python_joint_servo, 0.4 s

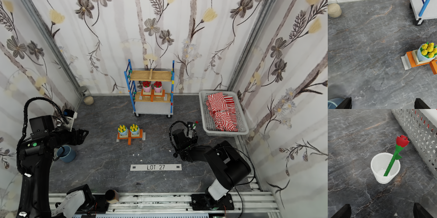R joints 31 93 33 15 43 31, 355 -223 58, 79 -31 -52, -34 -94 6, 65. L joints 21 55 63 -57 22 21, 262 337 251, 69 -14 -71, -18 -98 1, 70. Camera -123 -67 891, 63 0 -77, -1 -100 0
right.servo_j([0.542, 1.621, 0.571, 0.268, 0.745, 0.534])
right.gripper.move(0.065)
left.servo_j([0.360, 0.967, 1.096, -0.986, 0.387, 0.360])
left.gripper.move(0.070)

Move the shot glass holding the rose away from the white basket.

right.servo_j([0.512, 1.683, 0.550, 0.410, 0.755, 0.542])
right.gripper.move(0.066)
